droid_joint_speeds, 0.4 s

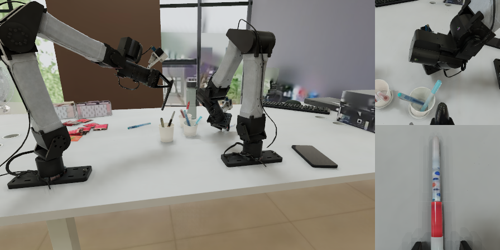R joints 18 91 36 -16 38 60, 300 -325 15, 42 -50 -75, -76 -65 1, 35. L joints -46 81 58 -3 32 11, 230 -55 235, 15 -91 -38, -98 -18 5, 8. Camera -580 22 329, 94 -18 -31, -18 -98 0

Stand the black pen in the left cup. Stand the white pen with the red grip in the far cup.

[0.00, 0.00, 0.00, 0.00, 0.00, 0.00, 0.64, 0.19, 0.40, 0.04, 0.40, 0.76, 0.19, 1.00]
